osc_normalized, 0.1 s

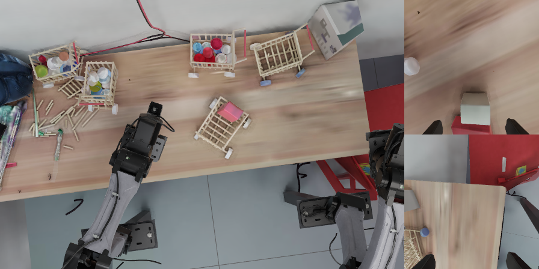R 164 -389 227, 33 -24 -91, -95 -7 -32, 68. L 274 192 109, 35 -5 -94, -44 -89 -12, 61. Camera 162 63 1474, 7 -2 -100, -13 -99 1

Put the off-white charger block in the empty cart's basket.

[0.000, 0.000, 0.000, 0.000, 0.000, 0.000, -0.50, -0.012, 0.012, -0.019, 0.006, 0.010, 0.001, -0.32]
